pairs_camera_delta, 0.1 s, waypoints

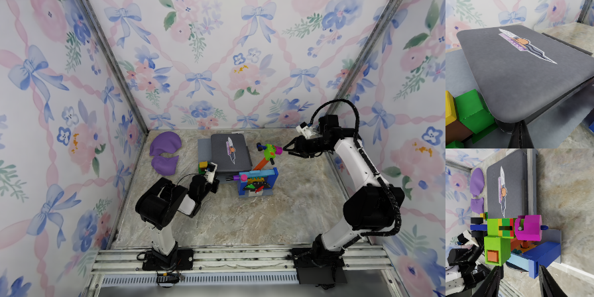R 293 8 821, -65 18 74, 74 37 56, 43. L -34 132 943, 46 -45 77, 88 37 -30, 0. Camera 900, 0 -62 -78

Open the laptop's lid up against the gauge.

R: position x=+0 y=+0 z=-1 rotation rx=-0.3 ry=+0.3 rz=-0.4 grip=+1 | L: position x=+2 y=-24 z=-17 rotation rx=+3.5 ry=+1.4 rz=-1.2
